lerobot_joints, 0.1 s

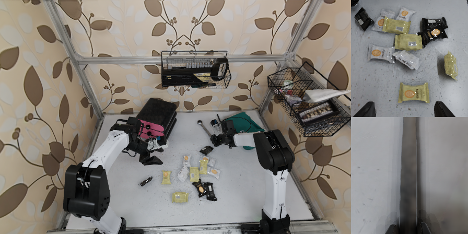R joints 11 122 70 1 -8 -10, 498 -183 16, 59 26 -76, 40 -91 0, 19. L joints -10 92 74 -64 46 79, 281 132 189, -4 -72 -69, -100 5 0, 58. Camera -127 76 870, 69 -2 -72, -4 -100 0
{"right_j1.pos": 11.2, "right_j2.pos": 122.2, "right_j3.pos": 70.5, "right_j4.pos": 1.2, "right_j5.pos": -7.7, "right_j6.pos": -10.3, "right_grip.pos": 21, "left_j1.pos": -10.2, "left_j2.pos": 91.9, "left_j3.pos": 73.5, "left_j4.pos": -64.0, "left_j5.pos": 45.7, "left_j6.pos": 79.3, "left_grip.pos": 64}

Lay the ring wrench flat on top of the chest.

{"right_j1.pos": 11.2, "right_j2.pos": 121.9, "right_j3.pos": 70.9, "right_j4.pos": 0.0, "right_j5.pos": -7.9, "right_j6.pos": -10.3, "right_grip.pos": 0, "left_j1.pos": -10.2, "left_j2.pos": 91.9, "left_j3.pos": 73.5, "left_j4.pos": -64.0, "left_j5.pos": 45.7, "left_j6.pos": 79.3, "left_grip.pos": 63}
